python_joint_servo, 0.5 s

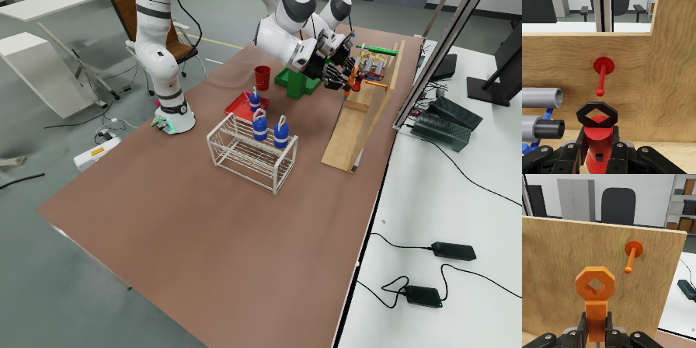R joints 66 20 -52 -109 140 169 -128, 724 -331 327, 87 28 -41, 32 -95 2, 22. L joints -36 54 -15 -64 81 134 -97, 729 -13 202, 83 6 -55, 7 -100 0, 27. Camera 814 -1087 757, -30 51 -80, 87 50 -1
right.servo_j([1.152, 0.354, -0.908, -1.910, 2.440, 2.948, -2.236])
right.gripper.move(0.022)
left.servo_j([-0.632, 0.940, -0.267, -1.110, 1.418, 2.334, -1.686])
left.gripper.move(0.027)

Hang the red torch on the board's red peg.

right.servo_j([1.119, 0.455, -0.924, -1.861, 2.528, 2.936, -2.237])
right.gripper.move(0.000)
left.servo_j([-0.632, 0.940, -0.266, -1.109, 1.411, 2.333, -1.680])
left.gripper.move(0.000)
